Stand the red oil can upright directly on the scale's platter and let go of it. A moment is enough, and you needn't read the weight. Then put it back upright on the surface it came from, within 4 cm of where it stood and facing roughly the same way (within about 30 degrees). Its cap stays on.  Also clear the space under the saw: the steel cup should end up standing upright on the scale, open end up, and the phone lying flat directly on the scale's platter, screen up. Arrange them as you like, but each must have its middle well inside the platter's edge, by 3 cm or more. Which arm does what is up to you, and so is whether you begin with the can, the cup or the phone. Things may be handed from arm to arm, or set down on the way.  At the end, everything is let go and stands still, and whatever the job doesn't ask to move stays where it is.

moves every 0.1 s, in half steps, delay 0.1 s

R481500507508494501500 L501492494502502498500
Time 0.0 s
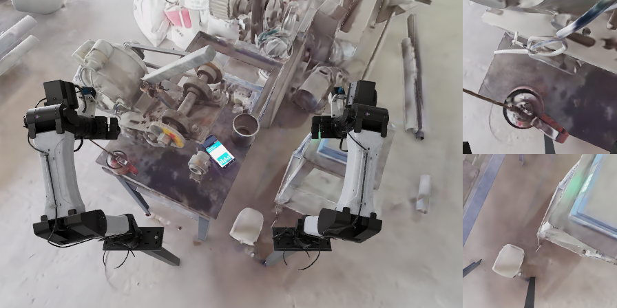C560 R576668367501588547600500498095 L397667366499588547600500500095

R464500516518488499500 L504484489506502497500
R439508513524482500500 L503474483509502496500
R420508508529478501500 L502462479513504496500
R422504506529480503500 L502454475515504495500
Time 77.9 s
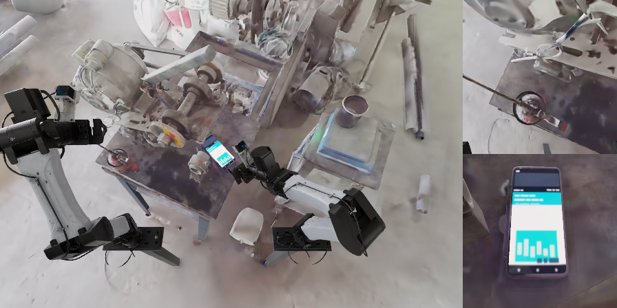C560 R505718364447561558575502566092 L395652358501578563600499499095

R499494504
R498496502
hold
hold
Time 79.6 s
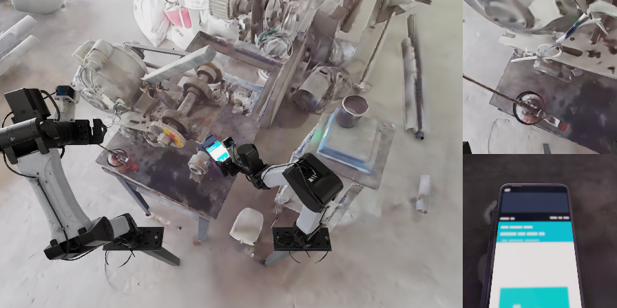C560 R492732378444555561575503566092 L395652358501578563600499499095

R473514521
R480512516
R484510511500498502500
R489504508
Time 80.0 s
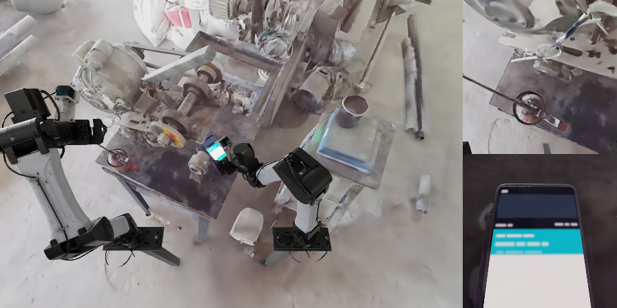C560 R489735381443555561575503566092 L395652358501578563600499499095

R491498506
R492496503
R492498503
R494498503
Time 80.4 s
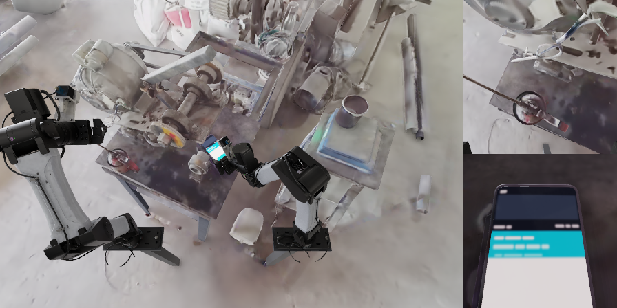C560 R489735381443555561575503566092 L395652358501578563600499499095

R494498501500498502494
R496500501500498502494
hold
hold
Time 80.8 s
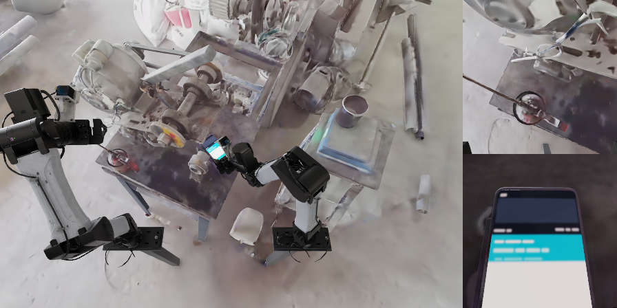C560 R488735382443554562575503566087 L395652358501578563600499499095

hold
hold
R500500500498500498460
R502504498498500498460
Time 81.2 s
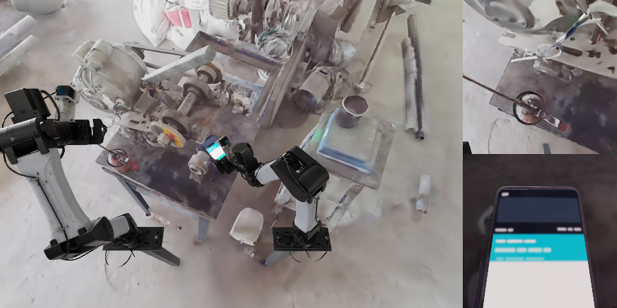C560 R488735382442554561574504567082 L395652358501578563600499499095

R505500495495500497460
R509494492493500495460
R514478489493500495460
R520462486493500495490
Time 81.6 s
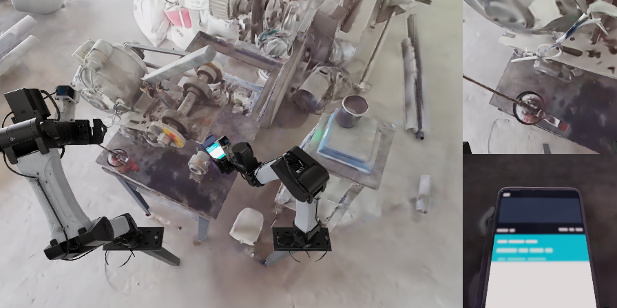C560 R488735381443556560574504567076 L395652358501578563600499499095

R524446488500500498490
R523432494507500505490
R516440501509500506490
R514460501507500505490
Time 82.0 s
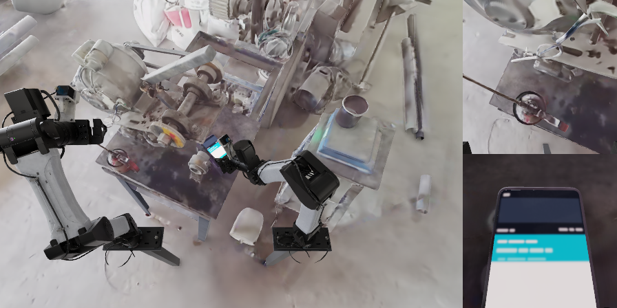C560 R490730380443557559574505567076 L395652358501578563600499499095

R508476499
R508482497
R506478499507500503490
R504474501509500503490
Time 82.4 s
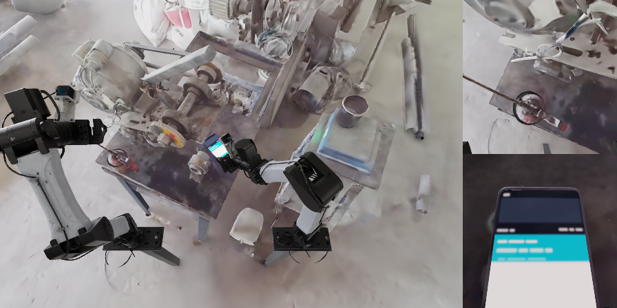C560 R491729379443558559574505567076 L395652358501578563600499499095

R503474504509500503490
R501478506507500503490
R501488506
R501496504
